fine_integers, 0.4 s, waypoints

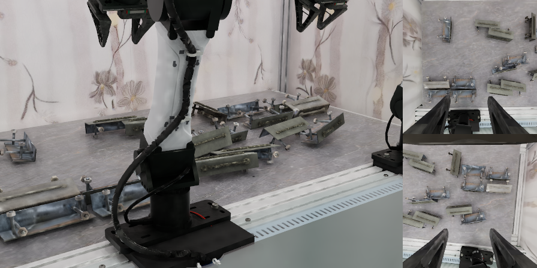R 263 -233 285, 44 5 -90, 12 -99 1, 74. L 249 272 289, 45 -3 -89, -3 -100 1, 62. Camera -628 649 401, 80 -51 -30, -54 -84 0
26259,-23251,28497,-30343,-1916,-7083,7367,24864,27223,28891,30360,-421,7255,6186

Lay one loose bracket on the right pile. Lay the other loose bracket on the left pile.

32038,-20004,27586,-30442,-6695,-7399,5021,33136,28724,27934,31125,-763,7003,2915
